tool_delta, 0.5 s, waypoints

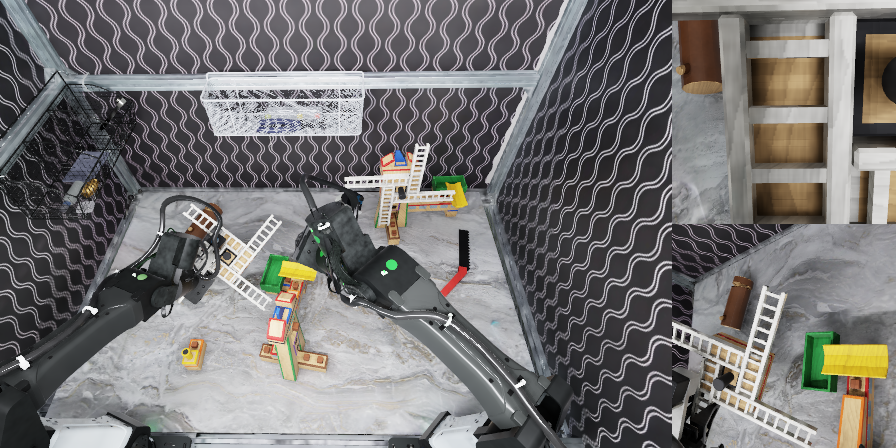R -50 586 409, -41 61 67, 80 59 -5, 57. L -329 754 452, -7 77 63, 78 44 -45, 30. Camera 914, -1 79 62, 100 1 0

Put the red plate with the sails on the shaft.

R524488518487514518501 L583511454523540504470
